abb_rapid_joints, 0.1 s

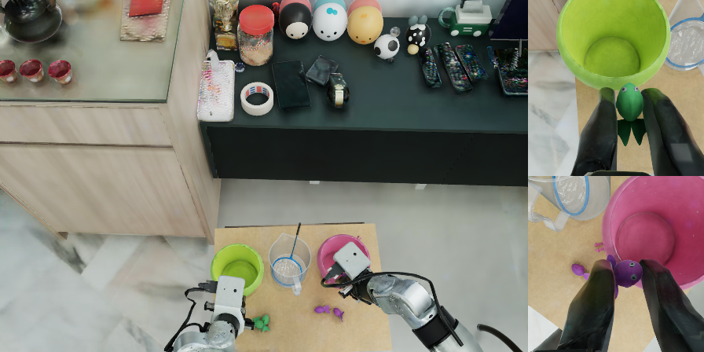R joints -60 -61 34 -6 78 67 -8, 323 -131 314, 44 33 -83, 59 -81 0, 18. L joints -34 38 -17 -28 -100 53 72, 296 100 312, 65 -12 -75, -20 -98 -1, 17. Camera 59 32 1295, 46 -1 -89, -5 -100 -2
T_ROB_R: MoveAbsJ [-60.1,-60.6,33.7,-6.0,77.8,67.4,-7.7], vmax, fine, tool0;
T_ROB_R: g_MoveTo 17.5;
T_ROB_L: MoveAbsJ [-34.5,38.2,-17.2,-27.8,-99.6,52.7,72.0], vmax, fine, tool0;
T_ROB_L: g_MoveTo 16.7;

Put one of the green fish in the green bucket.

T_ROB_R: MoveAbsJ [-61.7,-58.5,33.2,-2.1,79.7,69.1,-11.5], vmax, fine, tool0;
T_ROB_R: g_MoveTo 11.3;
T_ROB_L: MoveAbsJ [-37.8,39.9,-16.6,-23.1,-100.0,55.2,67.3], vmax, fine, tool0;
T_ROB_L: g_MoveTo 10.8;
